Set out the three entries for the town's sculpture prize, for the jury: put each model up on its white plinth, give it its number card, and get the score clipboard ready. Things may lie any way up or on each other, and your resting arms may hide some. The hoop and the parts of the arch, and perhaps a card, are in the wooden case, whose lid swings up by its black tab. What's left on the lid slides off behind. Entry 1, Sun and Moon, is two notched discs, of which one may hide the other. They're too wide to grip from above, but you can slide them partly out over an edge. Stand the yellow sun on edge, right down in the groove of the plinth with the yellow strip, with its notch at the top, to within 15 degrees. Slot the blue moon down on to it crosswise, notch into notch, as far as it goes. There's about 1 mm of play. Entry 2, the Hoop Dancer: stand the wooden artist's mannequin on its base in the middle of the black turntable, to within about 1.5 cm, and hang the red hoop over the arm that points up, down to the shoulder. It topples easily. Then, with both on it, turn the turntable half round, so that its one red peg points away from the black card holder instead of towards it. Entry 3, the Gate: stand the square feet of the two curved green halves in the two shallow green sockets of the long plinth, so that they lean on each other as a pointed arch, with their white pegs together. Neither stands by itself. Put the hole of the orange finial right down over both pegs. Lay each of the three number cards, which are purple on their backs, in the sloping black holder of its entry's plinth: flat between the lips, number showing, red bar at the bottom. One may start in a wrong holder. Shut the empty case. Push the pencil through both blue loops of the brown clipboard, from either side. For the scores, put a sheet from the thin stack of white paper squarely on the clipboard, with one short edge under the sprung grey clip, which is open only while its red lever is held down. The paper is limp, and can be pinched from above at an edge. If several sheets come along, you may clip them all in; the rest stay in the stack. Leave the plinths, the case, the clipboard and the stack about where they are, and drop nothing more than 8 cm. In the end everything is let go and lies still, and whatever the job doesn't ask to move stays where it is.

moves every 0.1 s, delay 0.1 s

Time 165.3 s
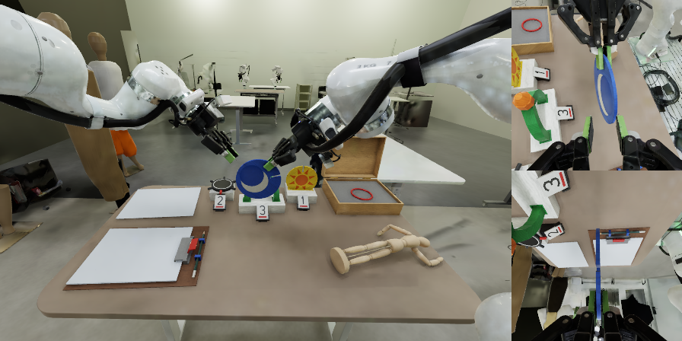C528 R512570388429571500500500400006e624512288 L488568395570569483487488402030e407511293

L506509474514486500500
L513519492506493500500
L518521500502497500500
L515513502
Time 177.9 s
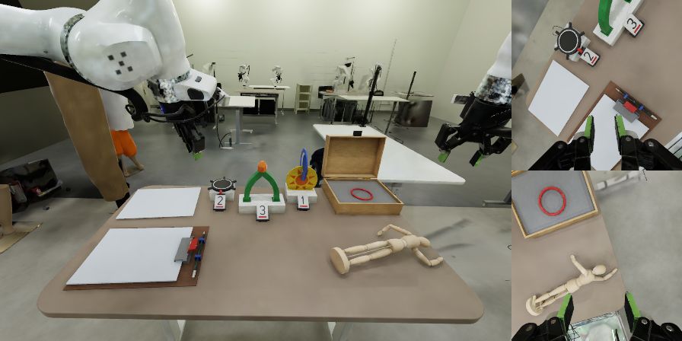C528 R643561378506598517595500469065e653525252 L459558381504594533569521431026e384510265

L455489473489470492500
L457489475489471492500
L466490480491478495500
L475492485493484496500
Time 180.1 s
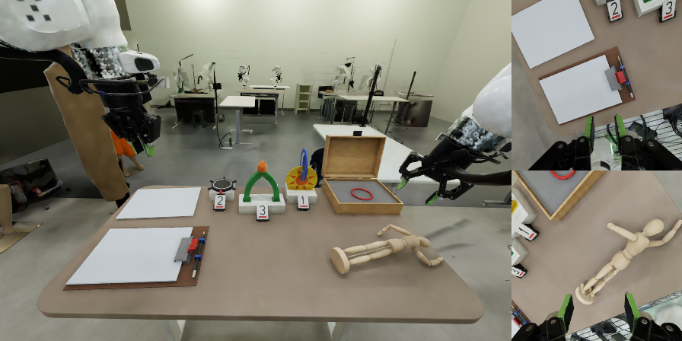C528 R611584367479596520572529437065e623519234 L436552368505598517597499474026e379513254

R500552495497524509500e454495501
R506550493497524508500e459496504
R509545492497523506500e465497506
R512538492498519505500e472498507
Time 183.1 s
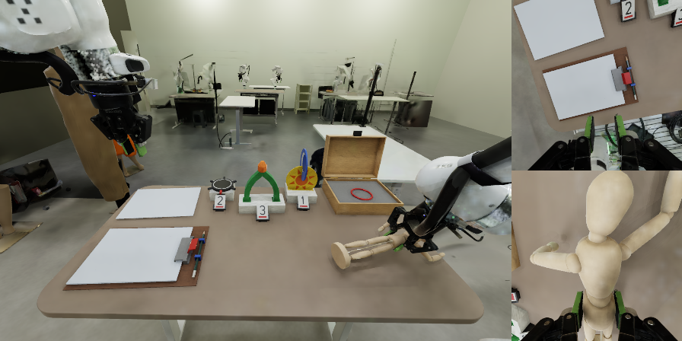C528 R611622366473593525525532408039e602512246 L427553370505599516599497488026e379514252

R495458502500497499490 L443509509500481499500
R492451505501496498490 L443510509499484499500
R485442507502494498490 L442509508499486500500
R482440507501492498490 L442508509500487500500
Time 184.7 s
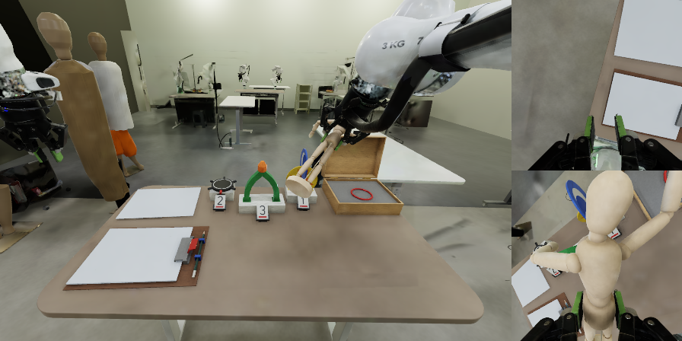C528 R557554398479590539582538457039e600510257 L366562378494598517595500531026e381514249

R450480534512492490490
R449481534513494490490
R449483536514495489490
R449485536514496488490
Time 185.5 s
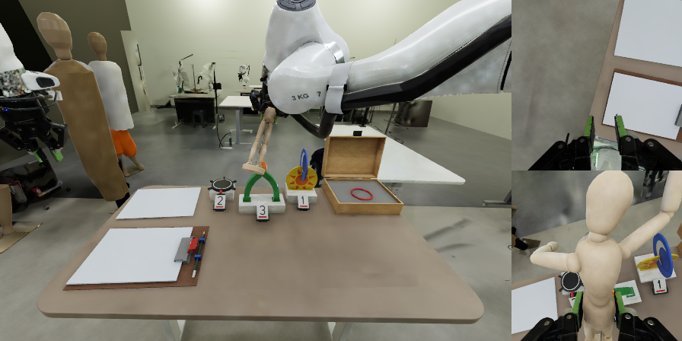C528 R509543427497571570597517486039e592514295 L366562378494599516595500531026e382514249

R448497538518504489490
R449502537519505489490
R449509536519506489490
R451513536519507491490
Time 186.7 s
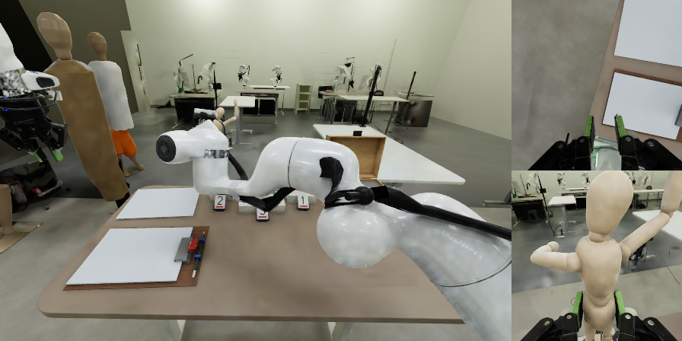C528 R468574454524527593597500476039e550564323 L366562378494599516595500531026e382514249

R502491501
R502492500
R501496500
R501495500
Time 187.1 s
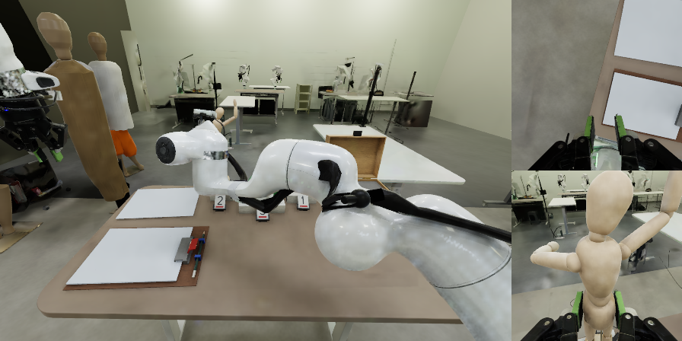C528 R468574454524526594597499476039e550565323 L366562378494599516595500531026e382514249

R502495500
R501498500
hold
hold
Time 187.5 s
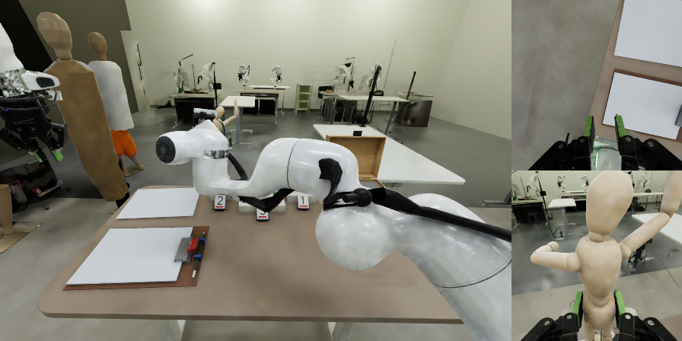C528 R468573454524525594597499475039e550564323 L366562378494599516595500531026e382514249

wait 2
R500502500
R500506500499501501490
R500508500
R500508500
R499507499498500500490
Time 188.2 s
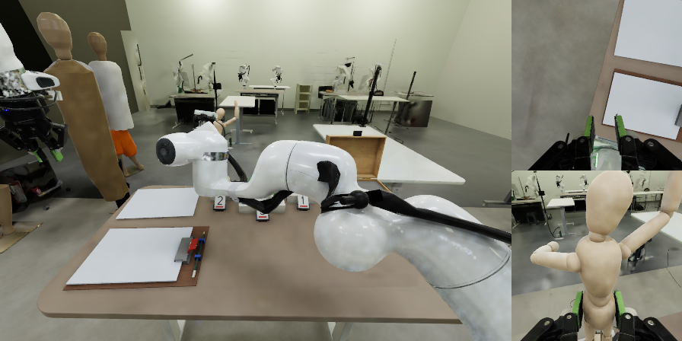C528 R468575454525526593597500475039e550565323 L366562378494599516595500531026e382514249

R500506500
R500506500
R500506500
R500506500
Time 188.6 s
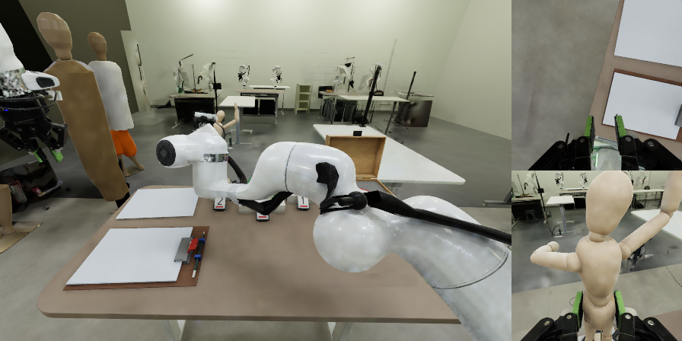C528 R468577454525527593597500474039e549566323 L366562378494599516595500531026e382514249

R500506500
R500505500
R500505500
R500507500
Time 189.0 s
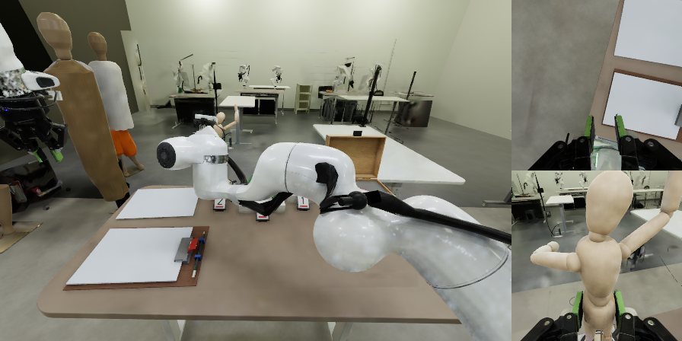C528 R468578454525527593597500474039e550566323 L366562378494599516595500531026e382514249

R500509500
R500509500
R500500500500500500490
hold
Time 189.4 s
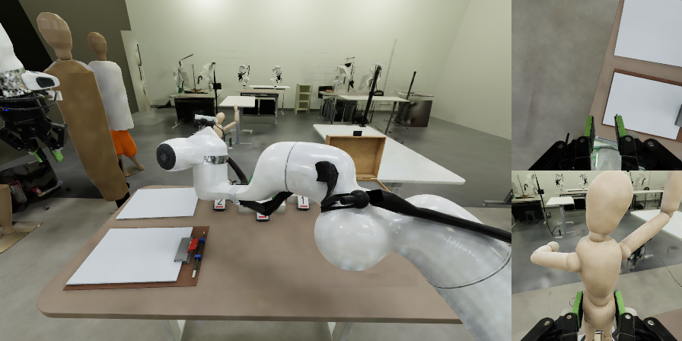C528 R468578454525526593597500474039e550565323 L366562378494599516595500531026e382514249

hold
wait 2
R500500499500500500514
R500500500500500500507
R500501500500500500507
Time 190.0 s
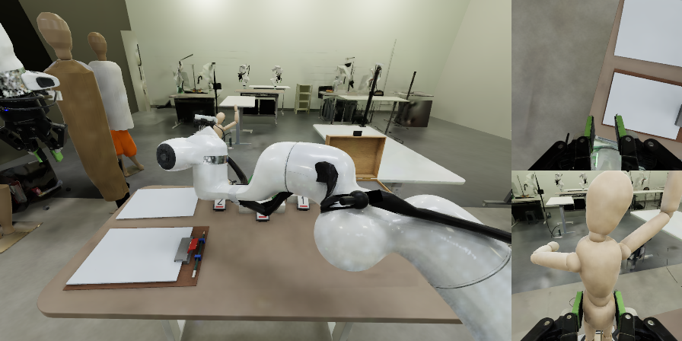C528 R468578454525526593597500474041e550565323 L366562378494599516595500531026e382514249

hold
R499501498500500500519
R499500497500500500519
R496496485500500500517
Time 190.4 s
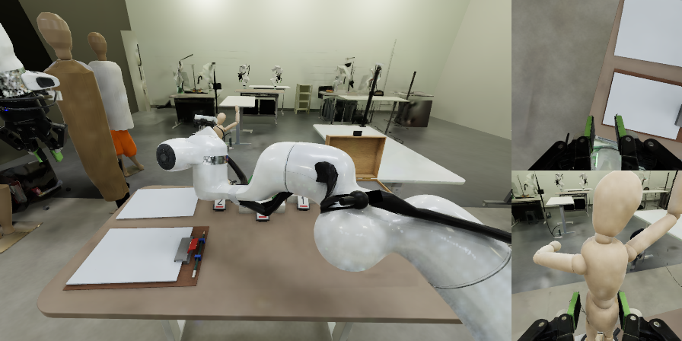C528 R468578454525526593597500474052e550564323 L366562378494599516595500531026e382514249

R494493474500500500509
R492490464
R493490464
R500494463500501500460
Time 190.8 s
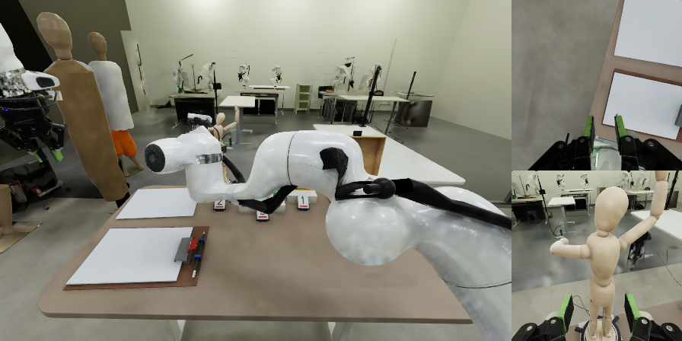C528 R465575443524526593597500475065e552554319 L366562378494599516595500531026e382514249

R507496460499502501460
R531494460497505503462
R549491463496508504471
R562494468495509505480
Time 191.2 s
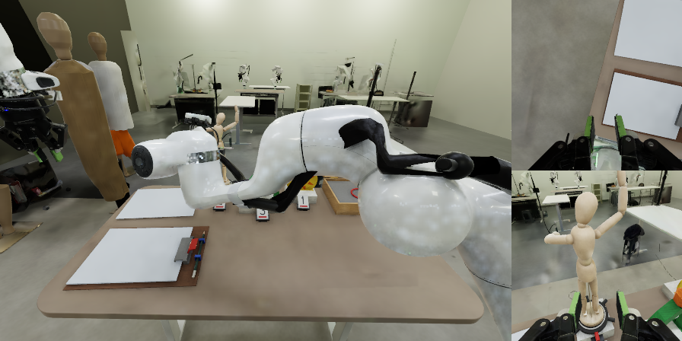C528 R475571426530530590595502468037e560537310 L366562378494599516595500531026e382514249

R561498470495509505488
R562503473495511505500
R563504476495512506500
R563507479495512506500
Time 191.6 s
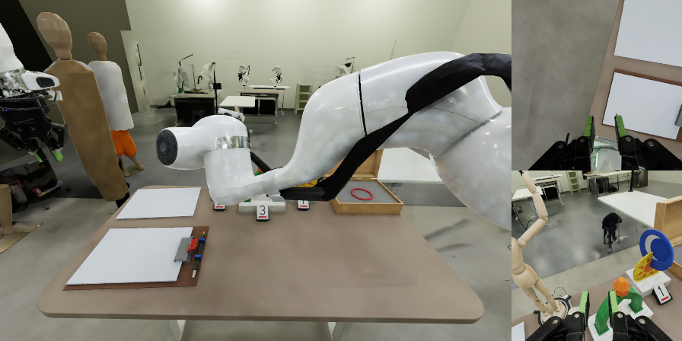C528 R497571417540538583589506455025e573523302 L366562378494599516595500531026e382514249

R563508481495512506500
R563510485495513506500
R563512488495514506500
R563514490495514505500
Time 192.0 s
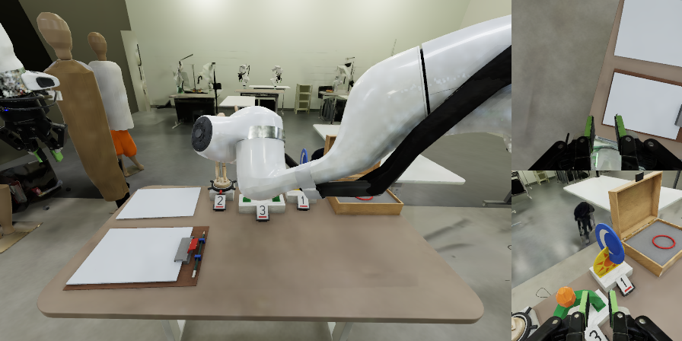C528 R524574410551548571577510437025e584515293 L366562378495599516595500531026e382514249

R562515491495514505500
R562517494495514505500
R562518497496515505500
R561521500496515504500
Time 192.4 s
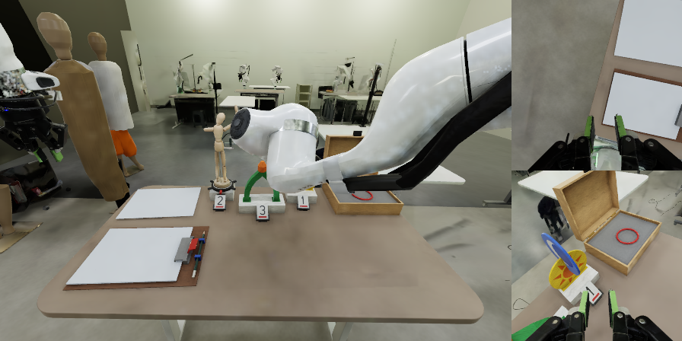C528 R551580408562557554561510421025e592512288 L366562378495599516595500531026e382514249

R559521501496515503500
R558523504496516503500
R558525507496516503500
R556528512496516502500
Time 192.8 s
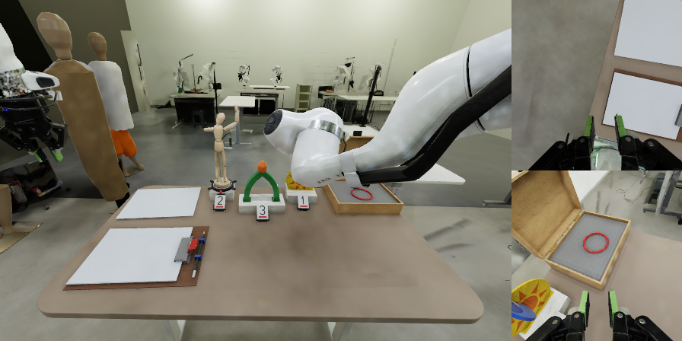C528 R577589409569563535540507409025e595511290 L366562378495599516595500531026e382514249

R553529515497516502500
R549531521497516502500
R547533524497516501500
R537533529497513500500
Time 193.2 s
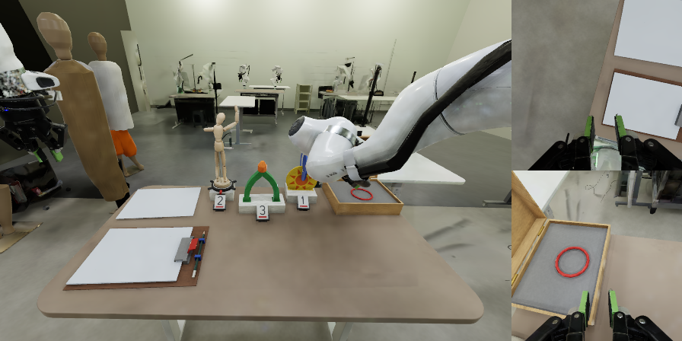C528 R600602415573567515516504401025e596515302 L366562378495599516595500531026e382514249

R528532530497511500500
R516523524498508500500
R512516518499506499500
R504506508
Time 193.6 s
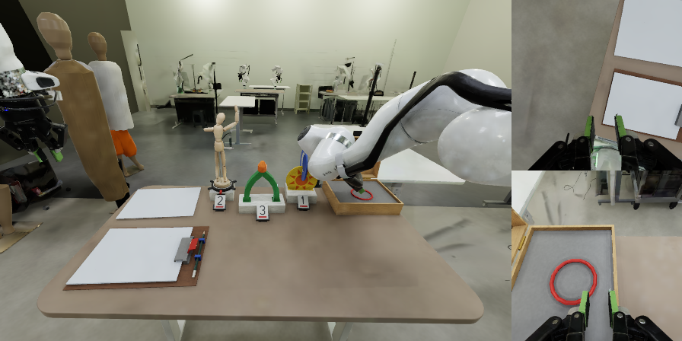C528 R612614426574567502502501400025e595524317 L366562378495599516595500531026e382514249

R500501501
R499498498
R499499498
hold
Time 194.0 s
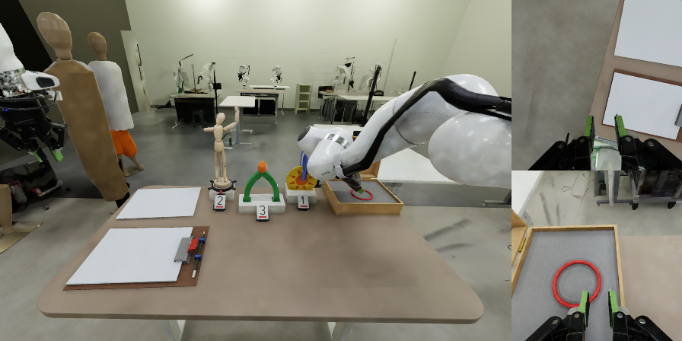C528 R613615428575567501500501400025e595526320 L366562378495599516595500531026e382514249

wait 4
R509509500
R518518501
R523523503
R520520503
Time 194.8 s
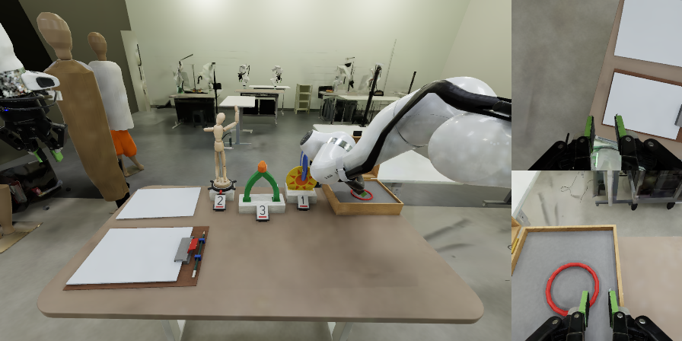C528 R617620427575566500500500400025e596526320 L366562378495599516595500531026e382514249

R512511501
R508507501
R506505502
R505505501
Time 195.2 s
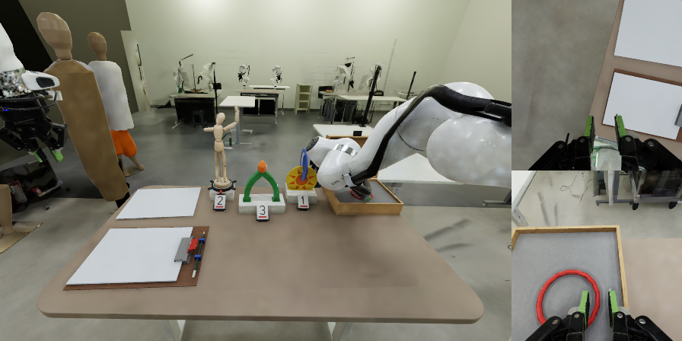C528 R622624427575566500500500400025e597527322 L366562378495599516595500531026e382514249

R503503501500500500475
R501501501500500500475
R500500502500500500477
R500501501500500500486
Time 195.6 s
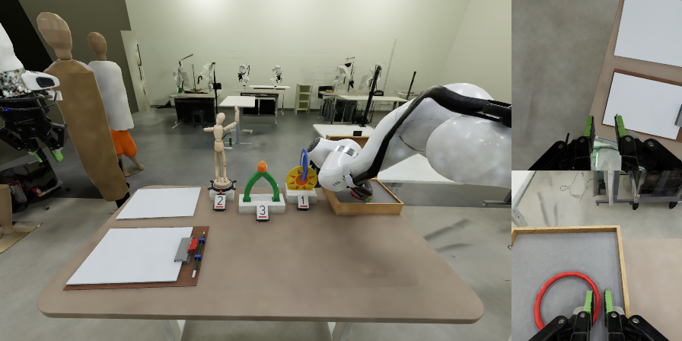C528 R623625427575566500500500400010e598527322 L366562378495599516595500531026e382514249

R500500501500500500494
R500500501500500500494
R500500501500500500494
hold
hold
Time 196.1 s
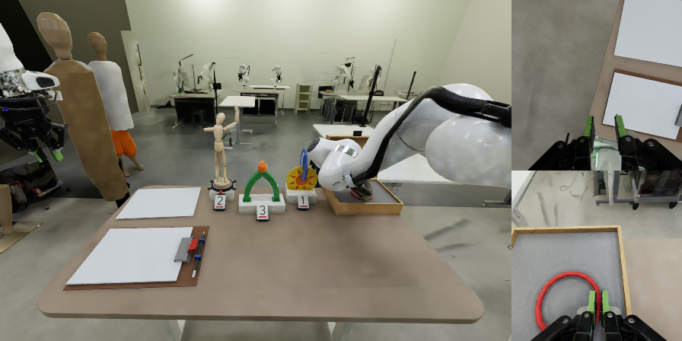C528 R623625428575566500500500400006e598526321 L366562378495599516595500531026e382514249

hold
R500486500
R499472499
R489460494503497506494
R479459488506493511494
R469457482509488516494
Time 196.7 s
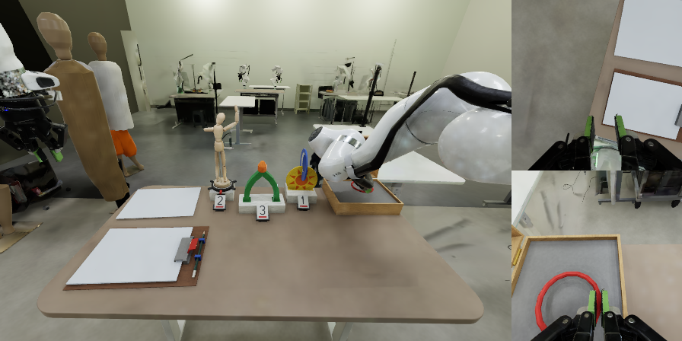C528 R620614428571570504503503400006e598523315 L366562378495599516595500531026e382514249

R465455480509487518494
R459454482509486519494
R459455485509486517494
R456457489509485516494
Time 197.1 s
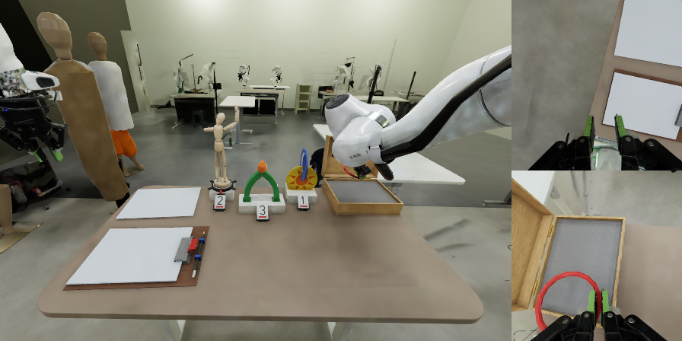C528 R604594421549583526519519404006e603511291 L366562378495599516595500531026e382514249

R456457491508485515494
R454457495507485514494
R453458498506485512494
R451460502506485510494
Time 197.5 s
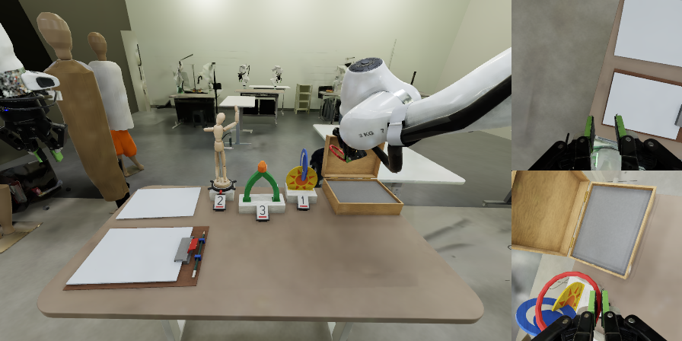C528 R585575419523586545534536413006e605508276 L366562378495599516595500531026e382514249

R451460505506485509494
R450462509506485508494
R450463512506485506494
R449466517505486504494
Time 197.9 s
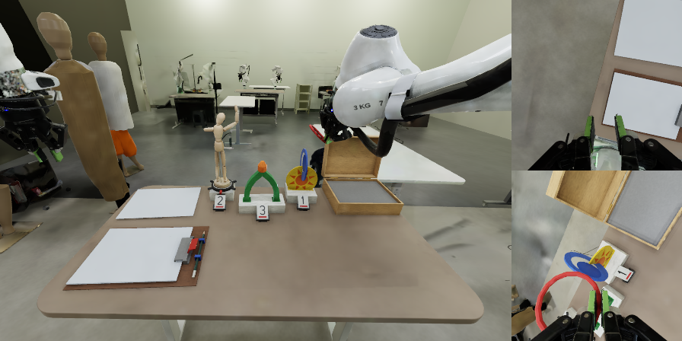C528 R564558421502583555547548426006e605508274 L366562378495599516595500531026e382514249

R448467520505486502494
R448469524505486500494
R448470525505486499494
R448473528504487497494
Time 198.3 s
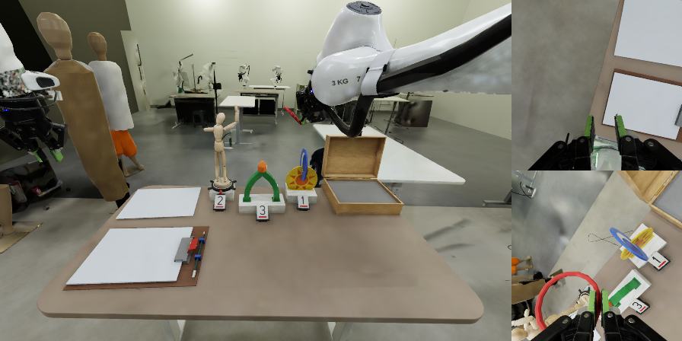C528 R542545430488579561560555441006e601510283 L366562378495599516595500531026e382514249

R449473530503488496494
R450474533503488494494
R451476535503489494494
R456485530502492495494
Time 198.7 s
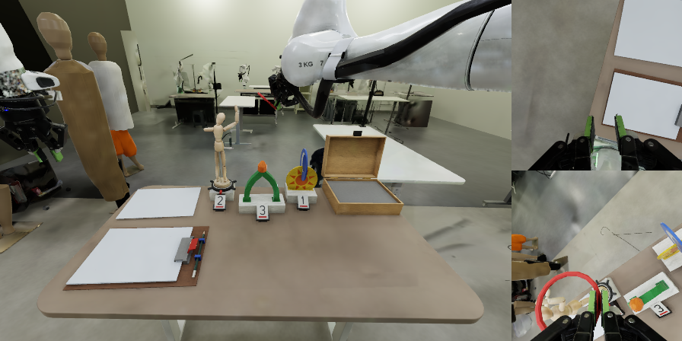C528 R521535442481576562573553457006e592516301 L366562378495599516595500531026e382514249

R460491525502494495494
R464500515501496497494
R466506510
R473509507
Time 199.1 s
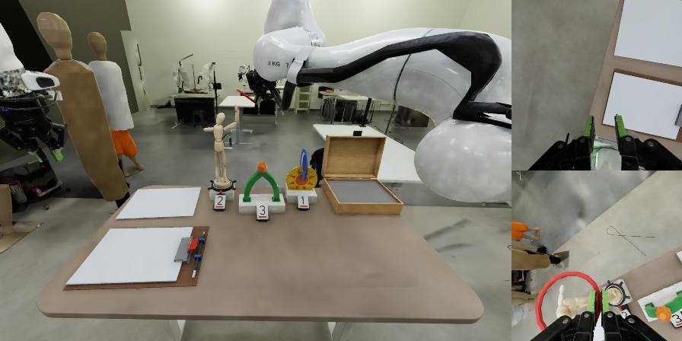C528 R504534451480576562579550464006e581528317 L366562378495599516595500531026e382514249

R479507506
R490503503
hold
R503497500
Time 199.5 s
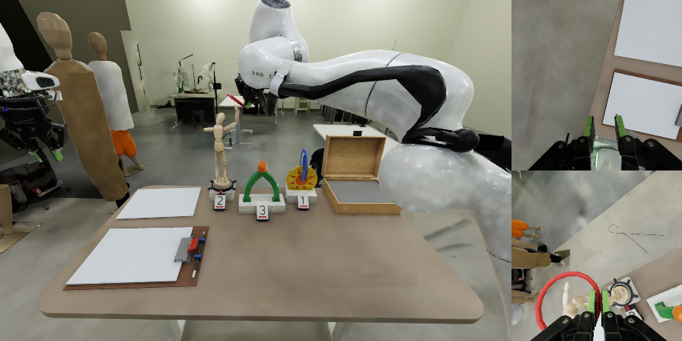C528 R496537453480576562579550464006e574536323 L366562378495599516595500531026e382514249

R502497499
R501499499
hold
hold
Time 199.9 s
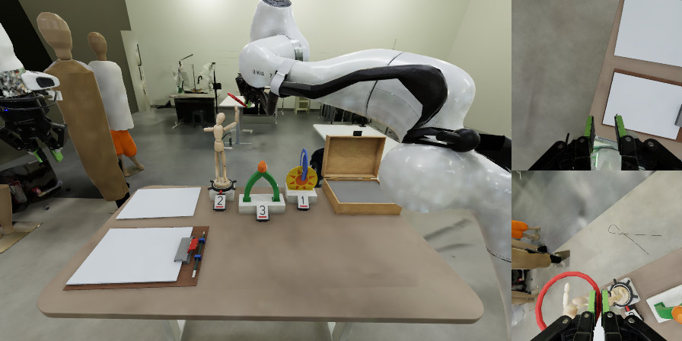C528 R497537452480576562579550464006e574536322 L366562378495599516595500531026e382514249

hold
hold
R500505498
R499511496499499501494
R499518497499499503494
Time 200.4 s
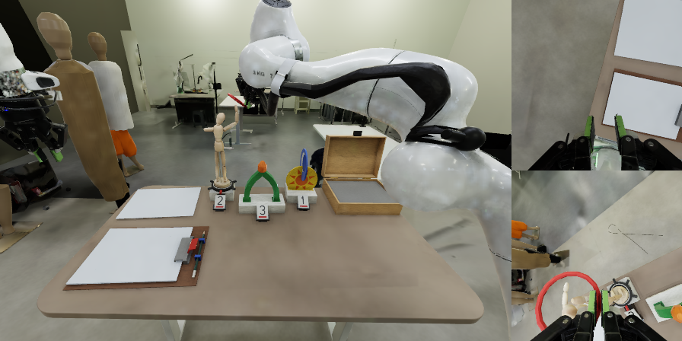C528 R497538452480576562579550464006e575535322 L366562378495599516595500531026e382514249

R499521499499500505494
R499525500499500506494
R498526499499500506494
R499524499499500506494
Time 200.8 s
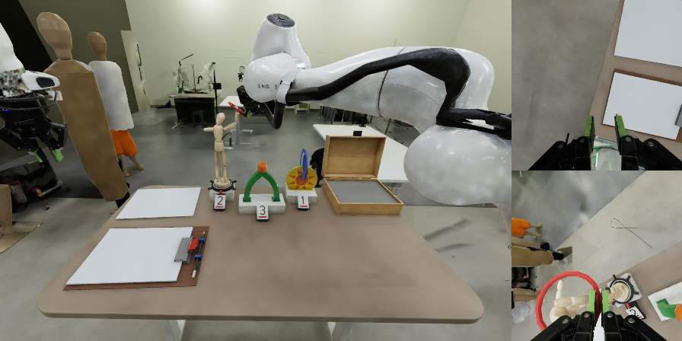C528 R496547451475576560576554463006e580529318 L366562378495599516595500531026e382514249

R498523499499500506494
R496521499499499508494
R496520499499499509494
R496520499499500509494
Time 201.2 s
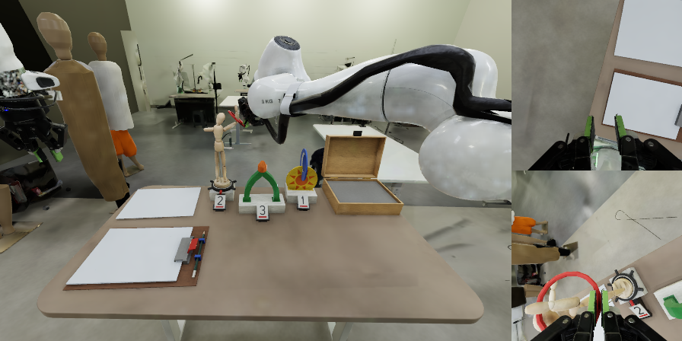C528 R495556451468574559570561462006e583527316 L366562378495599516595500531026e382514249

R495520498498500509494
R493516499498499510494
R495513500499499510494
R493510499499500510494
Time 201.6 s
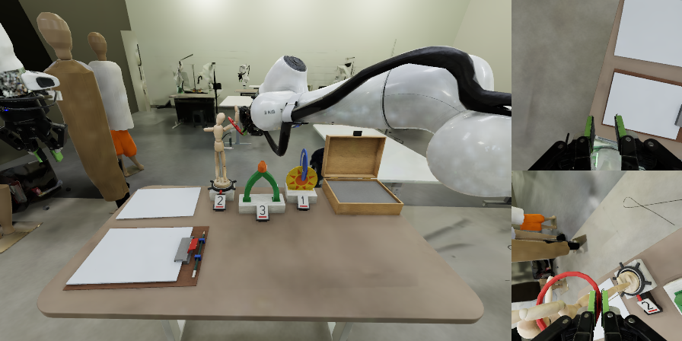C528 R493564451458571557562568461006e585526316 L366562378495599516595500531026e382514249

R490511498498500510494
R491509499498499510494
R493509501499499510494
R493508500499500509494
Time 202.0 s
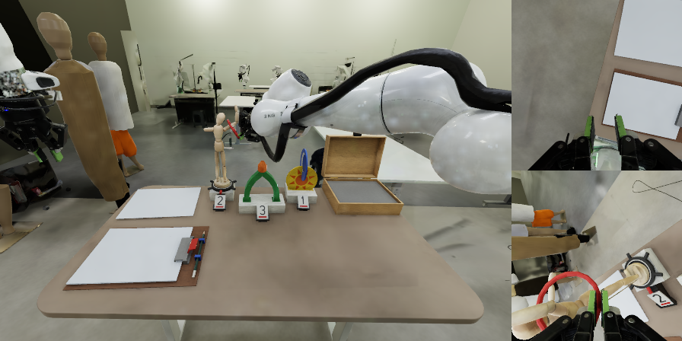C528 R489569450448565555550576458006e587526317 L366562378495599516595500531026e382514249

R492507499499500507494
R493504500499500506494
R494504501499500506494
R497503501500500504494
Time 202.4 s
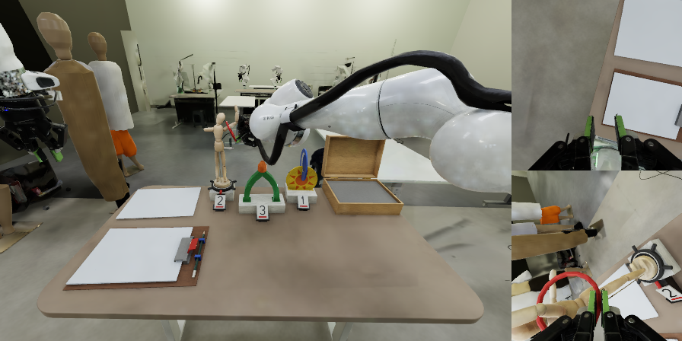C528 R486571449443562554544579457006e587527319 L366562378495599516595500531026e382514249

hold
hold
hold
hold
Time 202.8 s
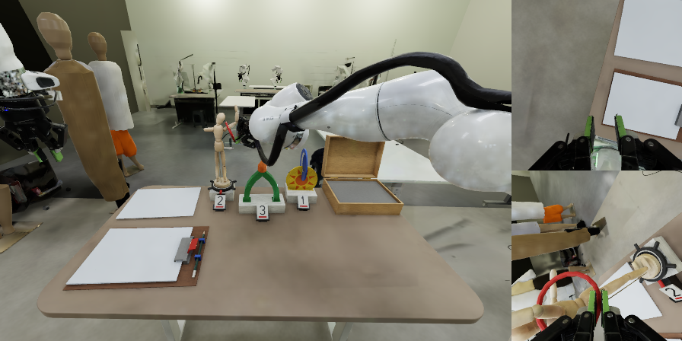C528 R485571449441560554542580457006e588527319 L366562378495599516595500531026e382514249

hold
hold
hold
R500500500500500500516 L508505516500498499473
